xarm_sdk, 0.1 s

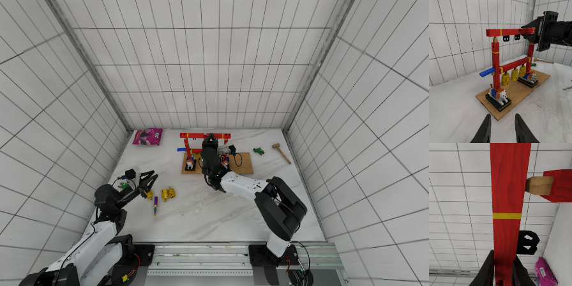R 440 -40 260, 100 -3 1, 1 1 -100, 18. L 277 212 187, 74 -67 -4, -67 -74 1, 29. Camera -47 -62 794, 64 1 -77, 0 -100 -1
right.set_servo_cartesian([439.5, -40.1, 259.6, -89.7, 0.5, -91.5])
right.set_gripper_position(166)
left.set_servo_cartesian([277.2, 212.1, 186.6, 167.9, -87.4, -29.8])
left.set_gripper_position(269)

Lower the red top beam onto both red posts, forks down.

right.set_servo_cartesian([438.7, -39.8, 252.5, -90.3, -0.1, -91.5])
right.set_gripper_position(34)
left.set_servo_cartesian([277.3, 212.1, 186.7, 167.0, -87.4, -28.9])
left.set_gripper_position(270)
